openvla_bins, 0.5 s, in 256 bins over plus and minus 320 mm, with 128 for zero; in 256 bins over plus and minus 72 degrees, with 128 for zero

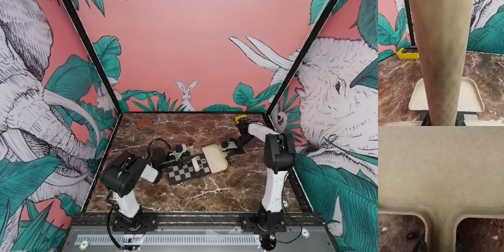R 236 170 933, -52 67 53, -29 -72 63, 25. L 16 154 816, 94 -21 27, 33 72 -61, 20. Camera 874, 0 -65 -76

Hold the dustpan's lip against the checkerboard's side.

128 128 128 128 128 128 0 134 129 130 127 129 127 0
